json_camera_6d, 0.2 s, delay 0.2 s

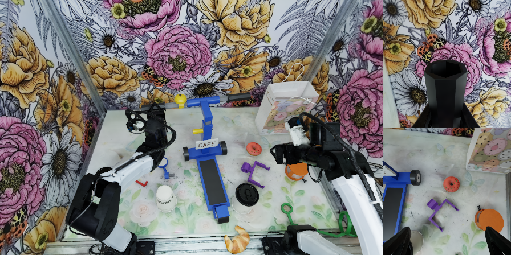R 342 79 711, -14 -3 99, 98 -16 14, 94. L -151 -81 808, -20 -76 62, 0 -64 -77, 32. Camera 860, 0 -64 -77
{"right": {"position": [0.342, 0.079, 0.711], "rotation": [-0.150, -0.988, -0.050, 0.978, -0.155, 0.138], "gripper": 0.094}, "left": {"position": [-0.151, -0.081, 0.808], "rotation": [-0.979, 0.153, -0.132, 0.004, -0.637, -0.771], "gripper": 0.032}}

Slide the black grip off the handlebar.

{"right": {"position": [0.342, 0.079, 0.711], "rotation": [-0.149, -0.988, -0.049, 0.978, -0.155, 0.139], "gripper": 0.094}, "left": {"position": [-0.195, -0.075, 0.802], "rotation": [-0.964, 0.201, -0.172, 0.005, -0.637, -0.771], "gripper": 0.019}}
